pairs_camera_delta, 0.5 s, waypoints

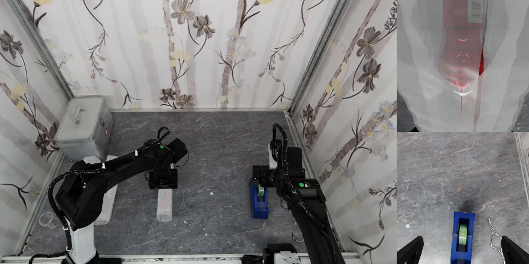R 244 140 788, -2 0 100, 100 0 2, 94. L -128 218 880, -2 65 76, 100 -2 5, 54. Camera 891, 1 -63 -78

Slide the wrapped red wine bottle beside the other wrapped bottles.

R: position x=+0 y=+0 z=+0 grip=+1 | L: position x=-97 y=+1 z=+5 rotation rx=+1.1 ry=+1.9 rz=+1.0 grip=-14
